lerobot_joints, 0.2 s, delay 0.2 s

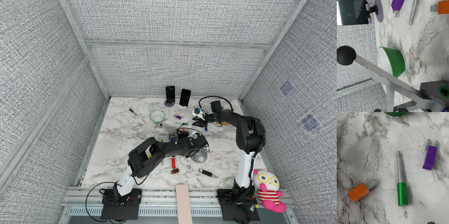R joints 8 124 85 -27 -49 -58, 452 -120 66, 17 78 -61, 97 -22 -1, 41. L joints -61 119 81 -32 -64 28, 341 3 110, 86 31 -41, -42 -3 -90, 16. Camera -100 82 882, 62 -2 -79, 0 -100 2
{"right_j1.pos": 7.6, "right_j2.pos": 124.3, "right_j3.pos": 85.1, "right_j4.pos": -26.8, "right_j5.pos": -48.9, "right_j6.pos": -58.4, "right_grip.pos": 41, "left_j1.pos": -60.6, "left_j2.pos": 119.4, "left_j3.pos": 80.8, "left_j4.pos": -31.6, "left_j5.pos": -63.6, "left_j6.pos": 28.3, "left_grip.pos": 16}

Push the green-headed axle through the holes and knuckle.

{"right_j1.pos": 10.4, "right_j2.pos": 131.7, "right_j3.pos": 89.7, "right_j4.pos": -23.4, "right_j5.pos": -49.3, "right_j6.pos": -58.7, "right_grip.pos": 41, "left_j1.pos": -60.6, "left_j2.pos": 119.4, "left_j3.pos": 80.8, "left_j4.pos": -31.5, "left_j5.pos": -63.6, "left_j6.pos": 28.3, "left_grip.pos": 15}
